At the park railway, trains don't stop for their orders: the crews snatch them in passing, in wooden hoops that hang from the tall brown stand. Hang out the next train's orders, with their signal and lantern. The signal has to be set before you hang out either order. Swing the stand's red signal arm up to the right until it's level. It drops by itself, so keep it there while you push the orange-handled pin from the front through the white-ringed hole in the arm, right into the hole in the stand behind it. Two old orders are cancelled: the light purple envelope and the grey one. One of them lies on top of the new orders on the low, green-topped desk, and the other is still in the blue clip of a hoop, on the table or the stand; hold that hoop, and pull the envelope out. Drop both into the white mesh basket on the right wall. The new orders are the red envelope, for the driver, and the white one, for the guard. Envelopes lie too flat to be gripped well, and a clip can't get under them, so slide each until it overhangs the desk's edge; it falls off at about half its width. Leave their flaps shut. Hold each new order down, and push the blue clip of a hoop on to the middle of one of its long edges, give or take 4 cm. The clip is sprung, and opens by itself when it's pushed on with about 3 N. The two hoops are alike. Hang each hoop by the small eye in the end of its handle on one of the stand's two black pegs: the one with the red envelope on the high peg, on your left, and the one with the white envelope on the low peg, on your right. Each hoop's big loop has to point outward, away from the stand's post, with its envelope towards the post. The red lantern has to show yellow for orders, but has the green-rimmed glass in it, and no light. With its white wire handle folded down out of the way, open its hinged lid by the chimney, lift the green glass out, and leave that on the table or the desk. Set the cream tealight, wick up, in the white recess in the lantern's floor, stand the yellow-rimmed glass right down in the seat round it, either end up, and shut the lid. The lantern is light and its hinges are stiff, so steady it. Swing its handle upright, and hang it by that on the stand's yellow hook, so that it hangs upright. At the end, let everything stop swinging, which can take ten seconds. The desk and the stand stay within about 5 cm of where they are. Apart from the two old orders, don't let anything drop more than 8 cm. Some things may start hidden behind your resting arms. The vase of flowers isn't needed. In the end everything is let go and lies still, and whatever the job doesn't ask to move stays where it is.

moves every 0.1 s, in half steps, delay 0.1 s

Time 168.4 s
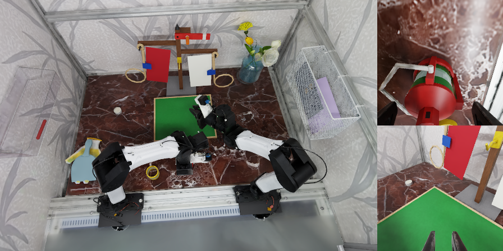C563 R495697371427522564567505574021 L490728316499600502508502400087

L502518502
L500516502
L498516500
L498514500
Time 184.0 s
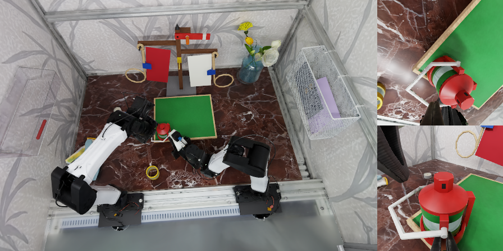C563 R468718346430515570571500571008 L453703345525593526558464573000

R496498498 L506498502
hold
hold
hold
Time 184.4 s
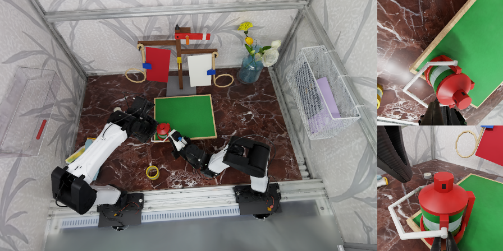C563 R468718346430515570571500571008 L454703345526593526559463572000

hold
L510506505500504500500
L521512512500508502500
L529514518502510502500
L533514522502510502500
L528502526506506498500
L524492530506504498500
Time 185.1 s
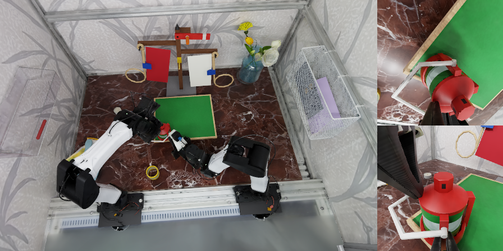C563 R468718346430515570571500571008 L458707346526594523563466570000

L526494532506502498500
L530496536506502498500
R496498498 L526494532506500498500
R496498498 L524490530
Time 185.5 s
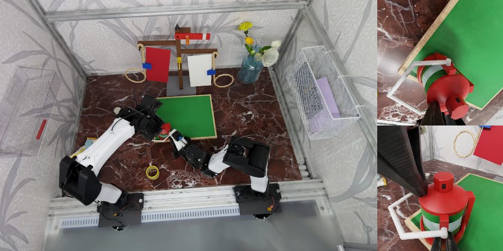C563 R469718346431515571572500569008 L460706348525594522564467569000

R494498496 L522486530504500498500
R494498496 L522482528502500500500
R494498496 L520480525500498500500
R494498496 L522476528502498500500
